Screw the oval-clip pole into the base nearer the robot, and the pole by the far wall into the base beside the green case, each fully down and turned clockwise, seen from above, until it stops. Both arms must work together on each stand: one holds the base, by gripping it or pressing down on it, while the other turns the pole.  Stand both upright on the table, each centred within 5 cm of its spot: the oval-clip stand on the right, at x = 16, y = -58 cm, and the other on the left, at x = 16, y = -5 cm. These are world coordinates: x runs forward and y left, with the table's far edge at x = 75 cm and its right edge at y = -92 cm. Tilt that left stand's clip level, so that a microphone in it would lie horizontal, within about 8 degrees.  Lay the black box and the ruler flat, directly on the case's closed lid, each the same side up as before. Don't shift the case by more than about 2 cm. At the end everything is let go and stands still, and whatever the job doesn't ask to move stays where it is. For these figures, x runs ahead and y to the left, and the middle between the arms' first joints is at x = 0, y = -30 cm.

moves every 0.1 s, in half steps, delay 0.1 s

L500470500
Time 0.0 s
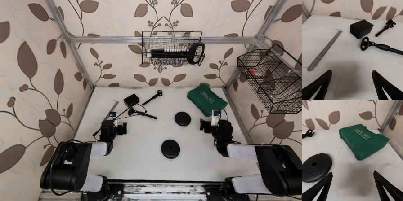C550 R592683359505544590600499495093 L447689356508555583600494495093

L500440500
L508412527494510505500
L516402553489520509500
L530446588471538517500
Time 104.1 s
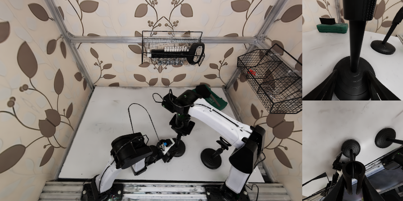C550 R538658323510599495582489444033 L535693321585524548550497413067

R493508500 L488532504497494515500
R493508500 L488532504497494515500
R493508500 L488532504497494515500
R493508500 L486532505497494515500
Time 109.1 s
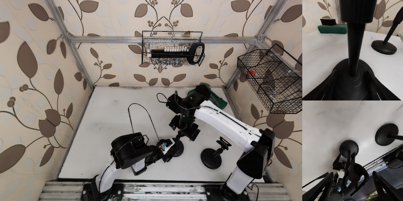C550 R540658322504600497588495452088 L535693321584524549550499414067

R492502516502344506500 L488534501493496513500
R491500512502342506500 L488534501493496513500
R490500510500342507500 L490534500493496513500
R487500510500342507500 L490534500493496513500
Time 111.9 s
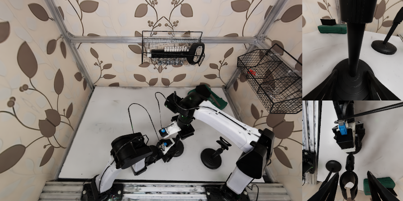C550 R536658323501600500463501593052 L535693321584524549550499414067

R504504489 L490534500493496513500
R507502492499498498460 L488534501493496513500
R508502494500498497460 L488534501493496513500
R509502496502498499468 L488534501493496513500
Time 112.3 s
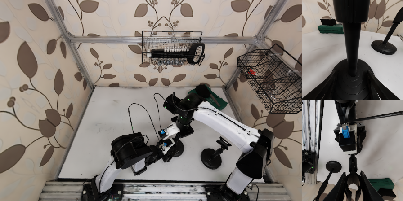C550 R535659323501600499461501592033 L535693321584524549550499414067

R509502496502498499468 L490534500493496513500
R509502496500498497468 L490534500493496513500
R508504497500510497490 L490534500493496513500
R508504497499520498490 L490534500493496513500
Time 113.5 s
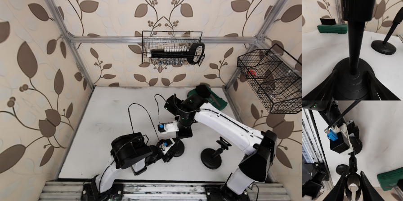C550 R537659322502600501503499600033 L535693321584524548550498413067

R496504495498544501490 L490534500495496514500
R495504496497530502490 L488534501495496514500
R494504495497522502490 L487534503495494514500
R494504495497516502490 L487534503495494514500
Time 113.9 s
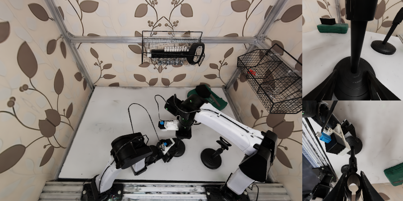C550 R538659321504600501516499599033 L535693321584524548550498413067

R492504496497514502490 L487532503495494514500
R492504496498512504490 L488532504495494514500
R492504496498510504490 L488532504497494515500
R492504496498506504490 L486532505497494515500
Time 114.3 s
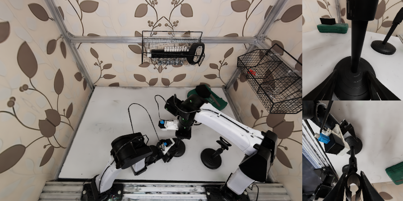C550 R538659321504600501521499598033 L535693321584524548550497413067

R492504496 L486532505497494515500
R490504497 L486534505497494515500
R492504499 L488534504497494515500
R492504499 L488532504497494515500
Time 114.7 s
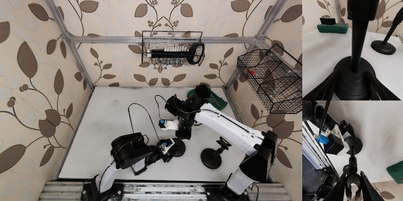C550 R538659321504600501523498597033 L535693321584524548550497413067

R492504499 L488534504497494515500
R493508498 L491536502497494515500
R498510497 L496538501497494515500
R500516497 L496536501497494515500
R505520496 L496536501497494515500
R508524497496506501490 L494536502497494515500
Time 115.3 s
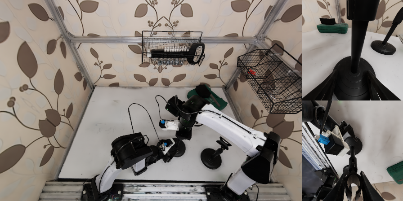C550 R538659321502600502523497597033 L536693321584524548550498413067

R508526497494514499490 L492536503495494514500
R508526497492532496490 L492536503495494514500
R506526495492546496490 L491536502495494514500
R505526496490556497490 L490536503495494514500
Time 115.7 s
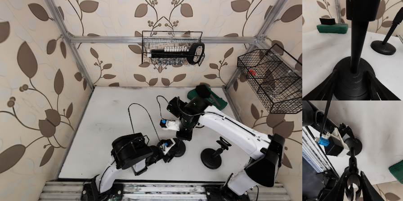C550 R539659320500600503533497594033 L536693320584524548550497413067

R505526496492562496490 L490536503497494515500
R503526498492564496490 L490536503497494515500
R500524497492566496490 L490538503497494515500
R499524498493566498490 L490536503497494515500
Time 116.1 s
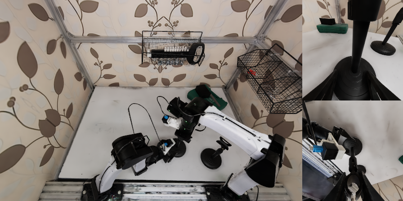C550 R539659320501600503559497581033 L536693320584524548550497414067

R496524498493566498490 L490536503497496515500
R494524499493558498490 L490536503497496515500
R493522500494550499490 L490536503497496515500
R492522503494534499490 L490538503497496515500
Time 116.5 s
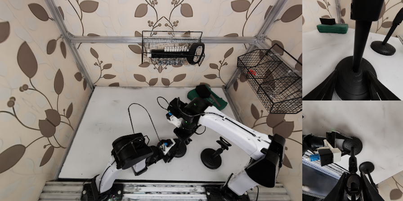C550 R540659319502600502580497561033 L536693320584524548550497414067

R491522504494520499490 L490536503497496515500
R491520504496510501490 L490536503497496515500
R489520506497506500490 L488536501495496516500
R489520506 L488536501495496516500
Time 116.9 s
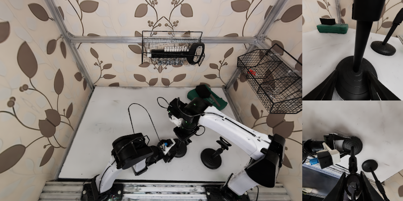C550 R540659319502600501584497554033 L536693321584524548550497414067

R489520506 L488536501495496516500
R489520506 L488536501495496516500
R489520506 L488536501495496516500
R489520506 L488536501497496515500
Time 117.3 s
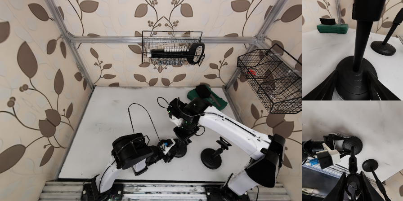C550 R540659318502600501585497553033 L536693321584524548550497414067

R489520506 L488536501495496516500
R489520506 L488536501495496516500
R489520506 L488536501495496516500
R489520506 L488536501495496516500
R492514506 L488536501497496515500
R495508504 L488536501497496515500
R498502501 L488536501495496516500
R502498499 L488536501495496516500
R500498500497498500526 L488536501497496515500
R500498500497498500526 L488536501495496516500
R500498500497496500523 L488536501495496516500
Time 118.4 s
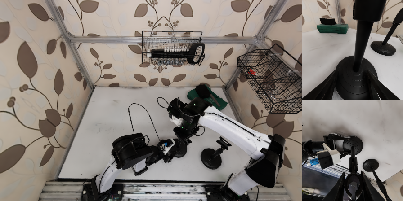C550 R539659317501600499586500551057 L536693321584524548550497414067

R508496507502494496500 L488536501495496516500
R511494511505494494500 L488536501495496516500
R511494511505494494500 L488536501495496516500
R510494513505494496500 L488536501497496515500
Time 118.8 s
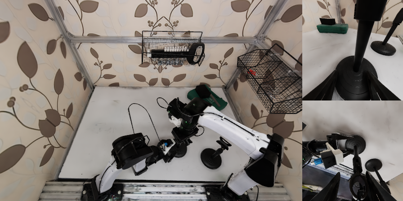C550 R539660317500600497586501551058 L536693321584524548550497414067

R509492511505494496500 L488536501497496515500
R490482536507496500500 L482506499495496516500
R469472559510498503500 L475474494495496516500
R472466595515504506500 L447438477489496529500
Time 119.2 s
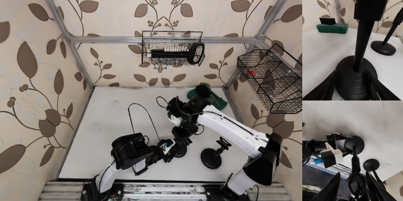C550 R537657321501600500584500554058 L535694320583529548550497414067

R486466617520508510500 L426400463484496532500
R552476611526516508506 L428374459484496532500
R604488597533522507506 L449350466487496525500
R640494584536524508508 L465360464482496532500
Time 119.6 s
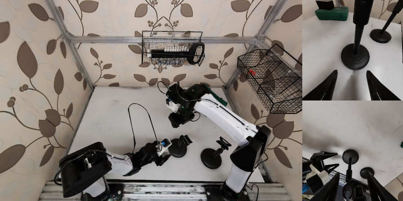C550 R541655338498600510588498547063 L521683312572554543551500414067

R644482586545524513505 L474368459475496539500
R635470598553522517507 L491372459466486534500
R631474602556522517500 L502376460461476528500
R627478604555520519507 L523394470457456510500
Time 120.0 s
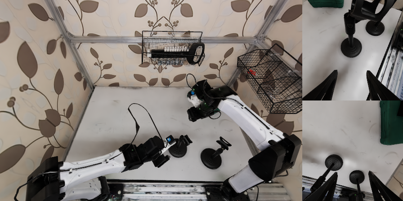C550 R567655349497596527595495530072 L518669303552580530551499414067

R626480605555518519500 L541414481458442497500
R604474597550512520505 L558428491458426482500
R583470585547508519500 L580428499464416470500
R538468559539500515500 L599422507470408457500
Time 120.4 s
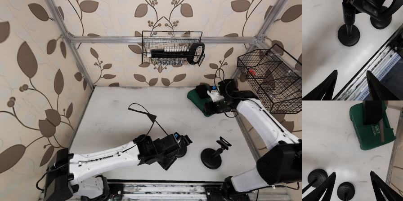C550 R590656362497590544599496515079 L520667297530594518573490433067

R505470539529494511500 L613420512474404452500
R484472522522492509500 L616418517475402451500
R487472515518494507500 L621420520477402450500
R489474511515496506500 L621422526478400451500
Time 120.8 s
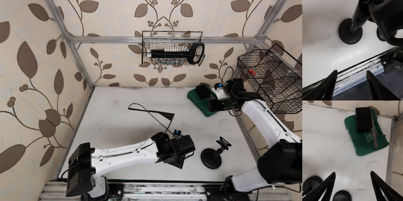C550 R592656366494586550599498515079 L529667296522596515594483472067

R489476509515496506500 L620424529479400453500
R492480506512498506500 L619426537479400453500
R495488504508498504500 L619428540479402456500
R498494504 L608430539482412456500
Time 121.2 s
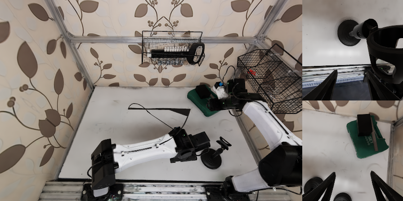C550 R591653367491583555599499517079 L540666299518598513596480518067

L596434537486422458500
R502504499 L572436528495446461500
R502504499 L561434527501464462500
R502504499 L555434526505476461500
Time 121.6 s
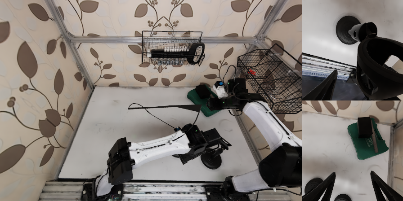C550 R591652367491583556598500517079 L545666299514598510588483544067

L559432528508484458500
L562434528511488459500
L563434527511490459500
L562436525512492460500
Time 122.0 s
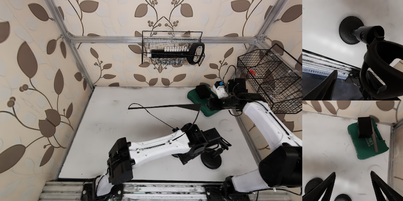C550 R591652367491583556598500517079 L545665300515598510585482549067

L555444523510494464500
L543454517510496470500
L534462514507498477500
L527472509507500482500
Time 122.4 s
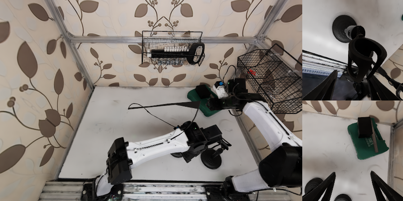C550 R591652367491583556598500517079 L550659302525596513581472551067

L519486508504502489500
L511498504
L505502504
L500504500
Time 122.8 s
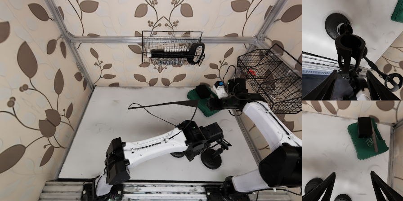C550 R591652367491583556598500517079 L552657303530594515579466550067

L497506500
L496506498
L496506498
L496506498
L496506498
L496506498
L497504500
hold
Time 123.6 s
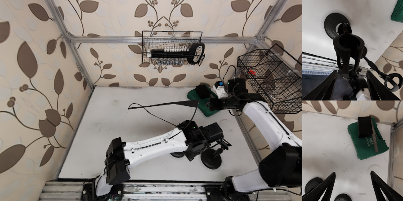C550 R591652367491583555598500517079 L552658303530594515580466550067

hold
hold
L492502509504498505495
L485504519508498507495
L474504538514498509492
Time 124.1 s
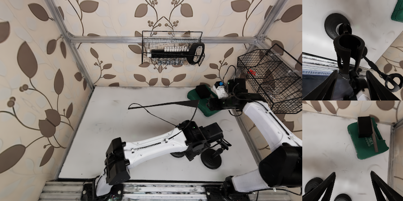C550 R591653367491583555599499517079 L552658303529594516580467550063

L465504552519498511495
L459502559523498513493
L462494562524500512495
L469492554523500510494
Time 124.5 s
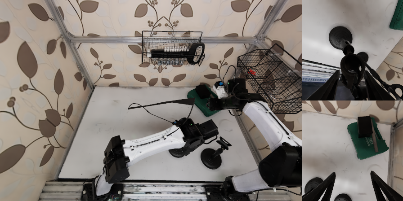C550 R591653367491583555599499517079 L546660311523595523582468548054

L472492546520500510500
L483494531515500506500
L493494518510502503500
L497494510507500500500
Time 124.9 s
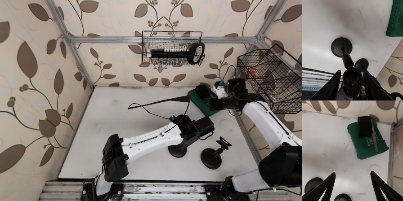C550 R591653367491583555599499517079 L543659316519594529583469546051

L499492506
L499492506
L502492506
L501494504504500499460
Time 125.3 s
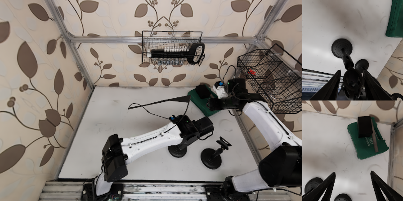C550 R591653367491583555599499517079 L543659316519593531583468545051

L502496503503500500460
L501498502500500500467
L500498500500500500469
L500500500500500500469
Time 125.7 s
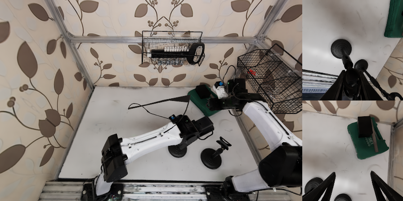C550 R591653367491583555599499517079 L543659317519593531583468545031

L500500500500500500469
L500504500
L500508500
L500510503495500496490
L500512503488500491490
L500510503481500489490
L501510502477500487490
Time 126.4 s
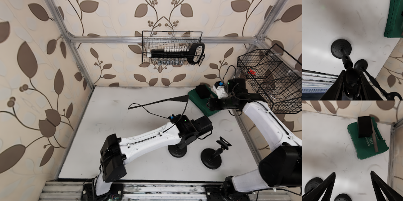C550 R591653367491583555599499517079 L542659318521593530582466546031

L503510498476502488490
L504510492475504487490
L506510491476504488490
L504510489479504489490
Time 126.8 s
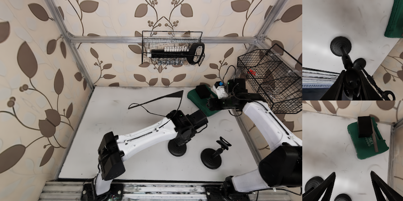C550 R591653367491583555599499517079 L542658319526594522580466550031

L506510488484504492490
L506510488486504495490
L506512488490502497490
L506510488490502497490
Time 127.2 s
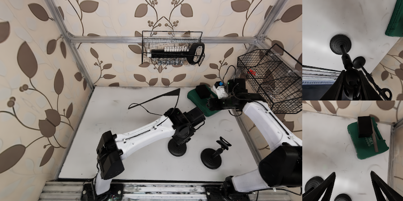C550 R591653367491583555599499517079 L541658319529594519579466550031

L506512488490502497490
L506510491492502499490
L504510492494502499490
L504510492
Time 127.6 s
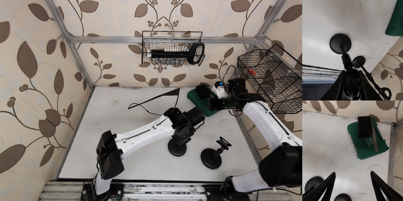C550 R591653367491583555599499517079 L542658319530594518579466551031

L502510493
L504510495
L502510496
L500510497
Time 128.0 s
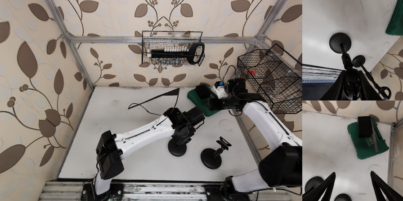C550 R591653367491583555599499517079 L542658318530594517579465551031

L500510497
L500510500
L500510500
L500510500
L499510498
L500510500
L498510501
L498510501
L498510501
L496498498
L493486498
L482470496
L471454495
L447452493
L423454491
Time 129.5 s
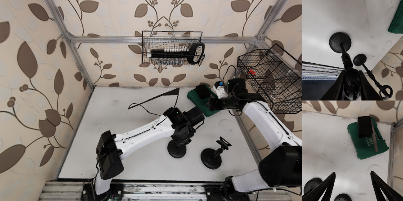C550 R591653367491583555599499517079 L541658316530595512580468551031

L390456488506498498490
L372456487507496500490
L371456490509498496490
L378460492511498494490
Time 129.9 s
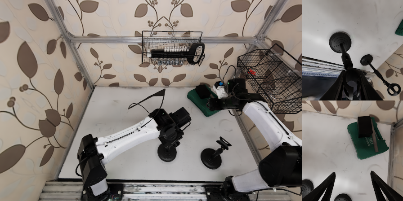C550 R591653367491583555599499517079 L522657312527596510580472553031

L383460492512500493490
L386462492512500493490
L387462491514502492490
L386462489515502493490
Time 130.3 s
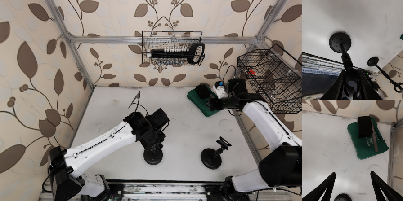C550 R591653367491583555599499517079 L502657309527596510579472554031

L385464488514504495490
L383466486514504495490
L382472484512506496490
L383474482512508499490
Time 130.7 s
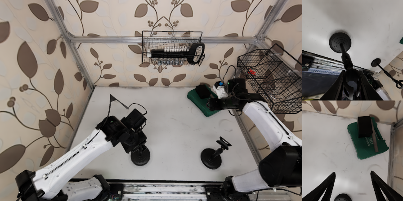C550 R591653367491583555599499517079 L483656307529595512577469556031

L385476478510508500490
L386478476510510500490
L403486476510512500490
L423490476508516501490
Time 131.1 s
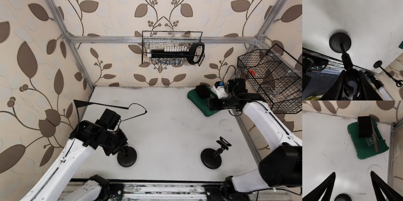C550 R591653367491583555599499517079 L464655304529595514574468559031

L454498480508518501490
L469504486510518500490
L484504492511514501490
L488500497513510500490
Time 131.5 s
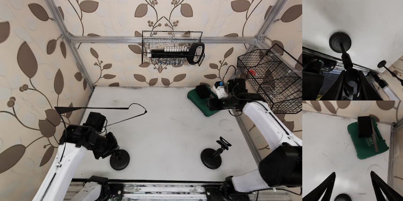C550 R591653367491583555599499517079 L458658301531594512577467555031

L491498502510506503490
L491498504508504504490
L492496506506502505540
L492494506508502504540
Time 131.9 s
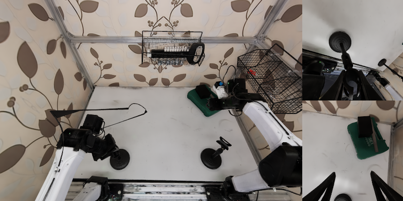C550 R591653367491583555599499517079 L457658301532594514578466552037

L492494506506502505540
L492490506508500504510
L492490506506500505505
L492490506506498505500
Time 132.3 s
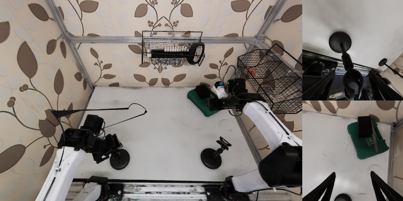C550 R591653367491583555599499517079 L457659301532594513579466551077

L494492505505498504500
L496490505
L498492504
L500494503
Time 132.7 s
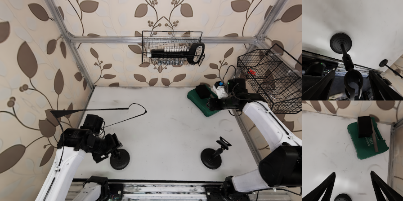C550 R591653367491583555599499517079 L457658302530594515579466551077

L487484520
L475472539
L460462563502500509500
L455468572501504517500
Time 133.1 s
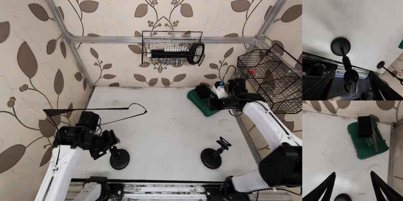C550 R591653367491583555599499517079 L452653308528594520578465553077

L459480559501504527500
L461490545504500535500
L464494538507498542500
L463496541508496544500
